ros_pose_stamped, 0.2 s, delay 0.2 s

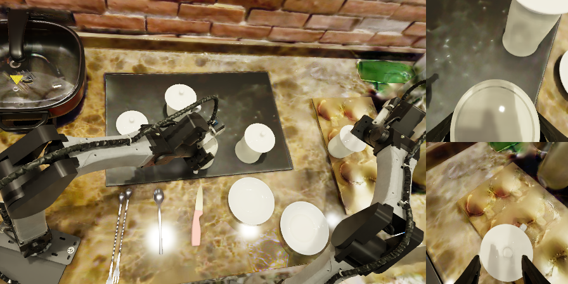R 551 -473 178, 66 -18 -73, -29 -96 -2, 48. L 362 -20 90, 49 -47 -73, -67 -74 3, 78. Camera 1 14 862, 45 -7 -89, 25 -95 20
right_pose: {position: {x: 0.5510, y: -0.4727, z: 0.1780}, orientation: {x: 0.920, y: -0.139, z: 0.363, w: 0.043}}
right_gripper: {position: 0.0485}
left_pose: {position: {x: 0.3620, y: -0.0203, z: 0.0903}, orientation: {x: 0.870, y: -0.331, z: 0.336, w: 0.144}}
left_gripper: {position: 0.0779}

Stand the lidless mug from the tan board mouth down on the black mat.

right_pose: {position: {x: 0.5520, y: -0.4819, z: 0.1445}, orientation: {x: 0.932, y: -0.144, z: 0.328, w: 0.048}}
right_gripper: {position: 0.0481}
left_pose: {position: {x: 0.3711, y: -0.0272, z: 0.0900}, orientation: {x: 0.857, y: -0.331, z: 0.367, w: 0.147}}
left_gripper: {position: 0.0372}
